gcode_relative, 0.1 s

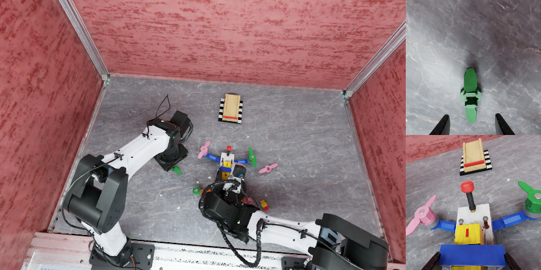R 275 -18 84, 92 0 -40, -9 -97 -22, 56. L 310 180 51, 0 1 -100, 72 -69 0, 44. Camera 25 54 827, 47 3 -88, 8 -100 1

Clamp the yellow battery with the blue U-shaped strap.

T1 G91 G1 X-0.3 Y-0.4 Z-0.5 A-2.3 B0.2 C-0.1 S43.3
T2 G91 G1 X0.0 Y0.0 Z0.0 A0.0 B0.0 C0.0 S42.9
